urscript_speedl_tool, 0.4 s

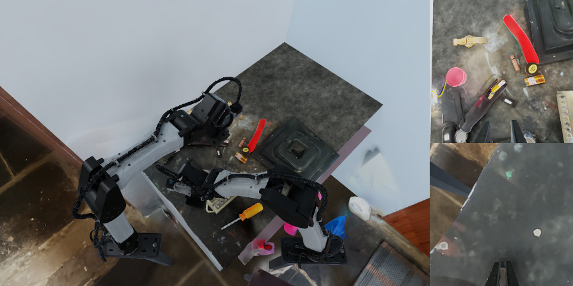R -109 921 284, -40 91 8, 21 0 98, 5. L 9 726 455, 37 80 47, 59 18 -78, 19. Camera 936, -2 87 49, 100 2 0

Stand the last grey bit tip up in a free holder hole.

speedl(in_tool([0.009, -0.008, -0.076, 0.01, -0.01, 0.10]), a=5) # right
rq_move(255) # right
speedl(in_tool([-0.002, 0.000, 0.000, 0.00, 0.00, 0.00]), a=5) # left
rq_move(202) # left
